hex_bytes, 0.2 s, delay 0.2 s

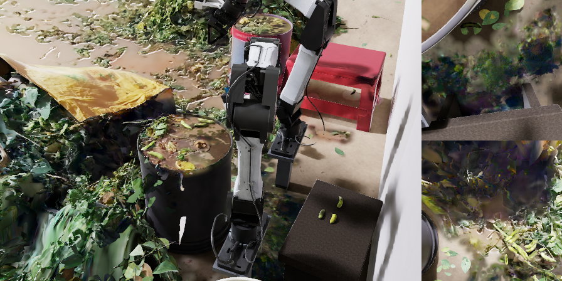R 18 544 1286, -44 88 18, 38 0 93, 95. L 128 685 955, 1 100 1, 61 -1 79, 23. Camera 1048, 0 60 80, 100 0 0

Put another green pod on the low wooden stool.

800800800800800800000A4D8BD7C17F77F54E9C15
